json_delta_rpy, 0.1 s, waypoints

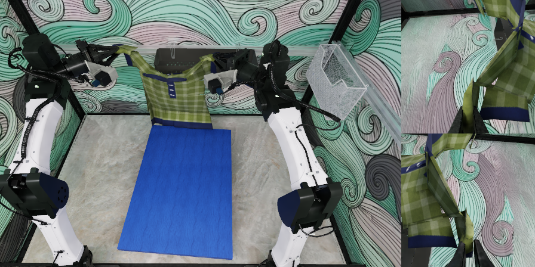R 486 -104 510, 67 75 2, -7 4 100, 11. L 499 192 524, 56 -83 6, 6 -3 -100, 11. Camera -117 -55 885, 64 0 -77, 0 -100 1

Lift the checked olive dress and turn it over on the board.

{"right": {"position": {"x": -52.7, "y": -4.3, "z": -8.3}, "rotation": {"roll": 1.5, "pitch": 8.3, "yaw": -0.5}, "grip": 0.00}, "left": {"position": {"x": -45.3, "y": -2.8, "z": -22.5}, "rotation": {"roll": 1.0, "pitch": 8.5, "yaw": -0.5}, "grip": 0.00}}
